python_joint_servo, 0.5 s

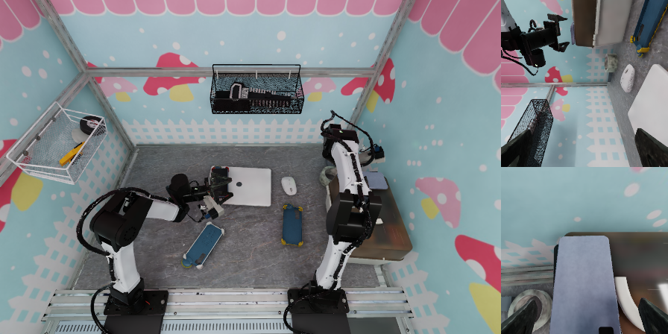R joints -7 111 111 -85 51 84, 361 -481 255, -4 -78 -63, -100 6 0, 99. L joints -23 112 48 64 55 90, 361 2 173, 21 -98 -1, -1 0 -100, 100. Camera -115 -71 896, 63 -1 -78, -1 -100 1
right.servo_j([-0.121, 1.945, 1.942, -1.477, 0.888, 1.465])
right.gripper.move(0.099)
left.servo_j([-0.407, 1.962, 0.835, 1.122, 0.963, 1.574])
left.gripper.move(0.100)

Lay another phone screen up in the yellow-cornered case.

right.servo_j([-0.135, 1.947, 1.874, -1.400, 0.869, 1.446])
right.gripper.move(0.093)
